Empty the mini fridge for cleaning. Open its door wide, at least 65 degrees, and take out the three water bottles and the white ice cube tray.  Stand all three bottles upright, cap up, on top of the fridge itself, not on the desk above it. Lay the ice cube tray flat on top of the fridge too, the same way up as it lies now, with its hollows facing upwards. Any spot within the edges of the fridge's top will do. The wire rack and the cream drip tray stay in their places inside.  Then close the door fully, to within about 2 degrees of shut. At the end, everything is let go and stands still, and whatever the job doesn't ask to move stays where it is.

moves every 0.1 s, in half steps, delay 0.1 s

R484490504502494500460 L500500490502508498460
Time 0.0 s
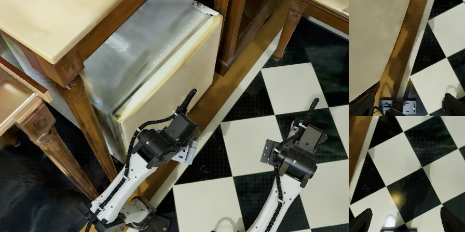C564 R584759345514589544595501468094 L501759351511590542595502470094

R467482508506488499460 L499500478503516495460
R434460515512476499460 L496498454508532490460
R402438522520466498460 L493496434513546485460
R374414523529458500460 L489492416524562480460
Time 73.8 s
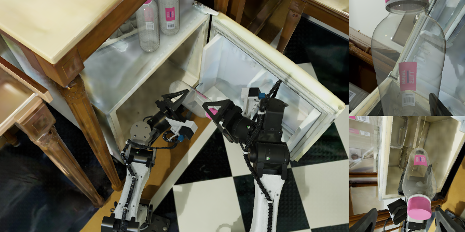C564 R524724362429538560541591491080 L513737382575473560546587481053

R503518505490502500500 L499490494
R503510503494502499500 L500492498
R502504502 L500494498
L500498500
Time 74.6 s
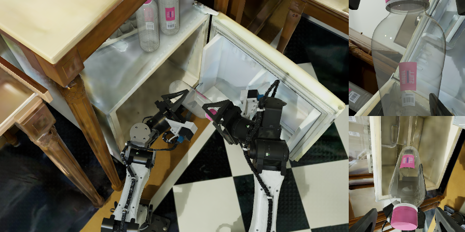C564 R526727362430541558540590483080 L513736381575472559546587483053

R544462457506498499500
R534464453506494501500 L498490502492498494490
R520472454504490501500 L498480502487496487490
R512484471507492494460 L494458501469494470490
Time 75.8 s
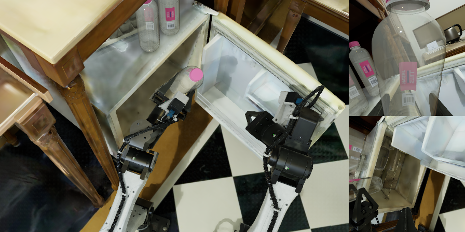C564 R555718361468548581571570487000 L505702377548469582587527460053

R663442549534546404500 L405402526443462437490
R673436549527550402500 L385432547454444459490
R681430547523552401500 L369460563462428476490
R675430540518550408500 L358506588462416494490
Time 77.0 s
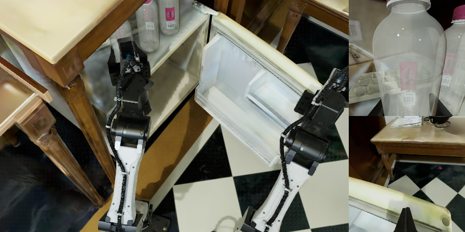C564 R601711373542539582588504453000 L467697396471495596596500529053

R516460500513506487500 L503508495511504502490
R512466499510504490500 L505508503507504503490
R508472498508502492500 L506508509
R504480499505502495500 L507508511
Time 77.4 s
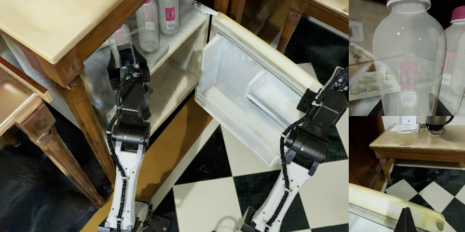C564 R603707373545534583587502452000 L466697394471491595596498529053

R500492502 L507508511
R500498502 L507508511
R498504502 L507508511
R497504503 L506508509
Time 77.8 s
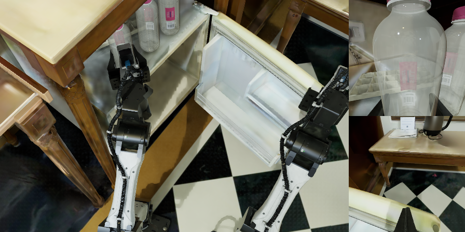C564 R603705372547531583587501451000 L466697395470490595596498530053

R497506503 L506508509
R497504503 L506508507
R498506500 L505508505
R500504500 L505508505
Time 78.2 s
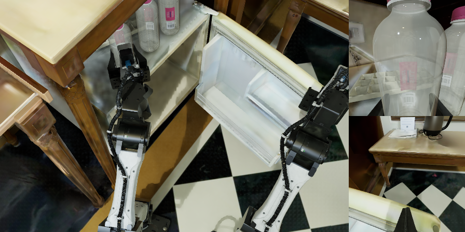C564 R603705373547531583587501451000 L466697395471489595596499529053

R500506498 L505508505
R498504498 L503508503
R498504498 L503508503
R498504498 L503508503
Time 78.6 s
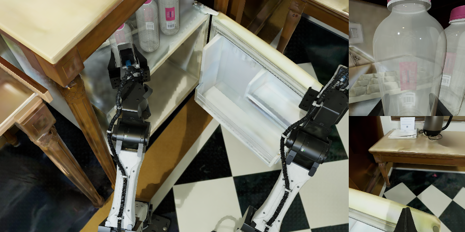C564 R603705373547531583587501451000 L467697395472489595596499528053

R500504498 L503508503
R498504498 L501508504
R498504498 L501506504
R498504498 L500506502
R500504498 L500506502
L500506502
L500506502
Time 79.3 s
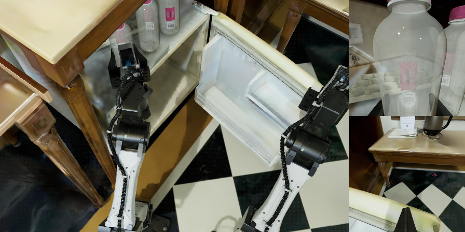C564 R603706373546532583587501451000 L467697395472489595596499528053

L500506502
L500506502
L500506502
R500516502493498504500 L500506502496500501538
R500532502486498509500 L500506502496500501538
R503558505474500514500 L505500485496500501530
R504578507466500520500 L507496466
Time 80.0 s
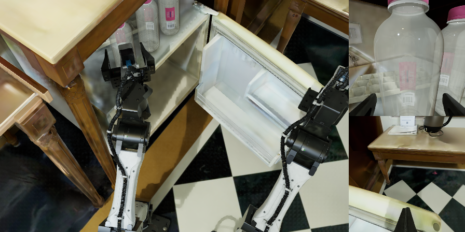C564 R603708373546537581587501451000 L467697395473489596596499527089

R503598505460500523500 L514486433
R502610502457500526500 L518480408496496499500
R497618495455500527500 L529482401492504502500
R496622493453500527500 L532490407489512505500
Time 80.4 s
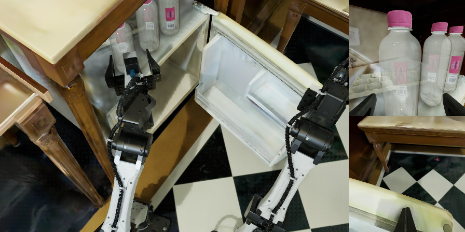C564 R605717375542551575587501450000 L474692384480485597598496520089

R496636491449500530500 L550510413482534510500
R494650491444500533500 L570528420475554518500
R493648489446500533500 L581540404473572518500
R493648487446498533500 L589544385471586519500
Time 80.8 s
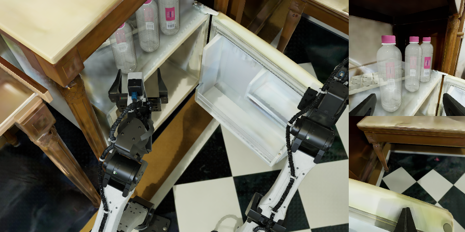C564 R605717375543551575587501450000 L482688368504486599600499496089

R477644472444498533500 L571550363472584521500
R464636459442496534500 L554552342474580522500
R433632431440492534500 L511558342482552539500
R406626400440488534500 L475568352490524554500
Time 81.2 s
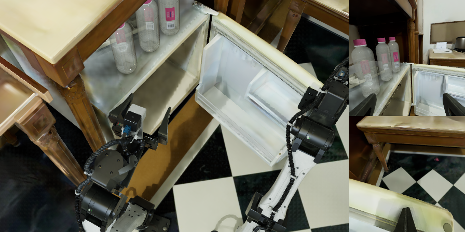C564 R605717375542551575587501450000 L487687342543488590590506458089

R371622375440482532500 L431572376500490572500
R353618367441476530500 L406574392506468581500
R348614374445470527500 L394576430502452580500
R353610386446466523500 L383576465494438573500
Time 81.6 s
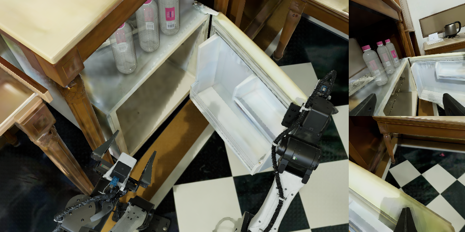C564 R585718361533554577592501460000 L475690320539489591587535466089

R354608398445458519500 L397572497485440559500
R355604402446452514500 L413562514480448546500
R352604410447444510500 L441550520481462533500
R351600415450438505500 L464540523481474523500
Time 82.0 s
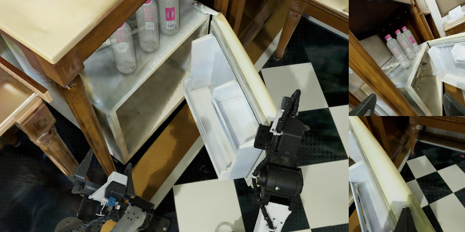C564 R562718351512555583599501486000 L463695317518495598584552487089

R352600425449434501500 L481532523483484516500
R353598433448432495500 L486526522485488514500
R359602446446434490500 L490522521486490511500
R365604455447438483500 L492520520486492511500
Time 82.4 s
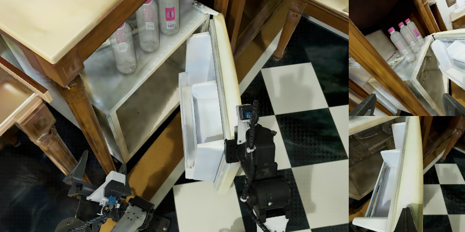C564 R534718347478554581597501526000 L461697318514498599583555489089

R372604470448446481500 L496518519488494509500
R374606486452452476500 L499512515491496506500
R375610500453458474500 L499508506
R375614510454462469500
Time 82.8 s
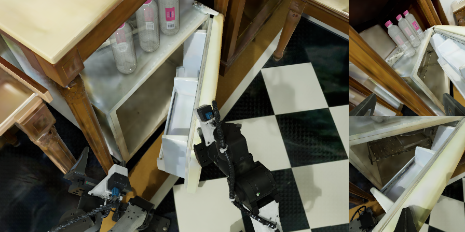C564 R510718348456555571585501553000 L460699320511504599581558488089

R379618519454470467500
R381622529455474465500
R396628530458480467500
R414634530460486468500
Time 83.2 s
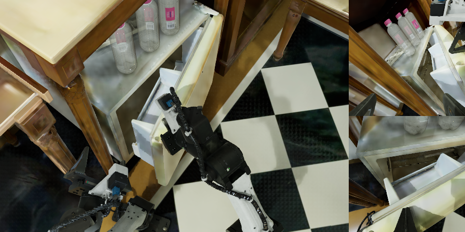C564 R487718357445555563576501565000 L460699320511505599581558488089

R441640522459492466500
R464646512459494462500
R473652508458496460500
R473656508458496458500
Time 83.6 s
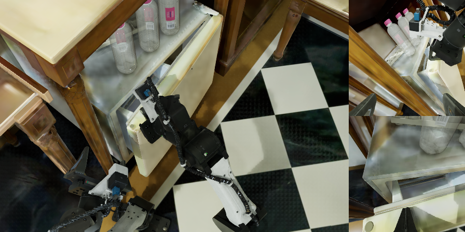C564 R477718362440550563573501568000 L460699320511505599581558488089

R470658513458496460500
R467662516458496460500
R469668515458496458500
R474668514458498458500
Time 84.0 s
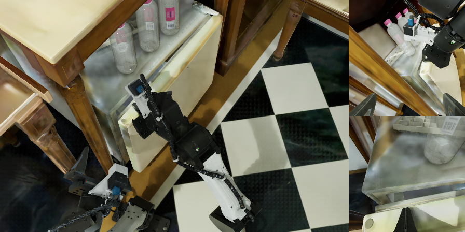C564 R472717366438547563572501569000 L460699320511505599581558488089

R485668505455498457500
R493668497455498455500
R500668492452498453500
R504668491452498453500
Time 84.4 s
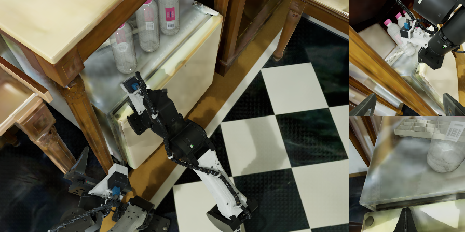C564 R469717368437545564572501570000 L460699320511505599581558488089

R504668491452498453500
R504670491452500453500
R504668491452500453500
R504668491452500453500
R504668489452498453500
R504668489452498453500
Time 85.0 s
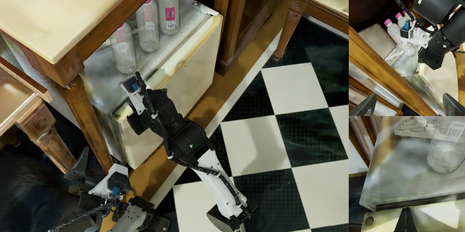C564 R469717368437545564572501570000 L460699320511504599581558489089

R504668489452498453500
R504668489452498453500
R504668489452498453500
R504668489452500453500
R506650488458500458500
R506634488461498462500
R506596488471498472500
R506558488481498482500
R509520486494500493500
R512480483505500505500
R531462464510500510540
R548442448516500515540
R566438428516498515540
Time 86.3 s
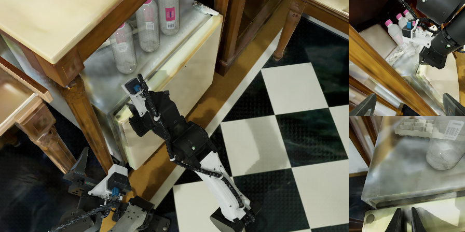C564 R472717365437544564572501569039 L460699320511504599581558489089

R576434417516498515540
R566440428513498513540
R551454445510500510528
R526478471505500505512
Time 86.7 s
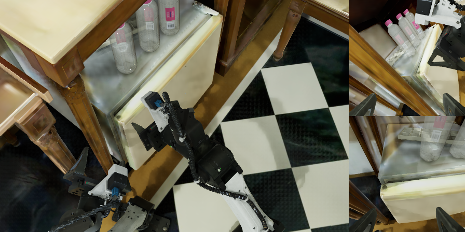C564 R484707353435536567572501570089 L460699320511504599581558489089

R509500488500500500505
R501510496
R501508496
R499508496
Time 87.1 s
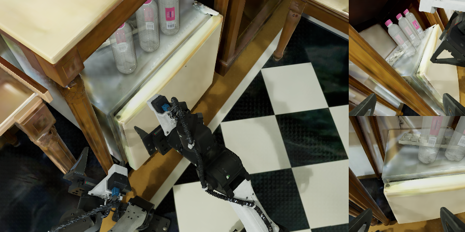C564 R485707352435535567572501570093 L460699320511504599581558489089

R501506496
R501506496
R501500494
R503494493
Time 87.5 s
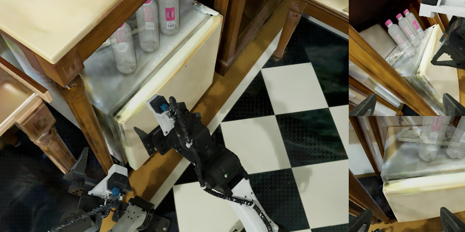C564 R484709352435537566572501570093 L460699320511504599581558489089

R505490493
R505490495
R503494497
hold
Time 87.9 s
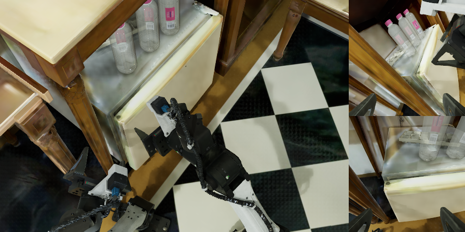C564 R485708351435536567572501570093 L460699320511504599581558489089

hold
hold
hold
hold
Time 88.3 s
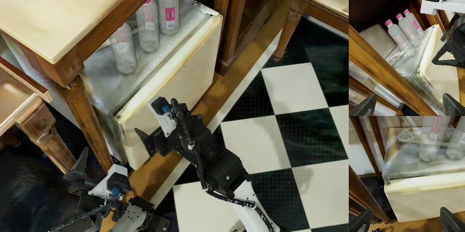C564 R485708351435536567572501570093 L460699320511504599581558489089

hold
hold
hold
hold
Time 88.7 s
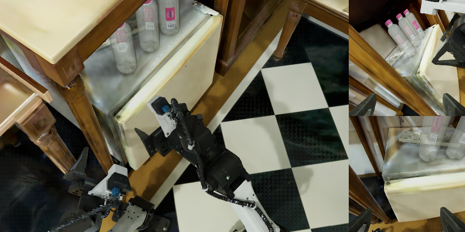C564 R485708351435536567572501570093 L460699320511504599581558489089

hold
hold
hold
hold
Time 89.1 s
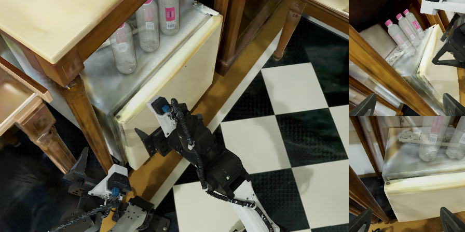C564 R485708351435536567572501570093 L460699320511504599581558489089

done
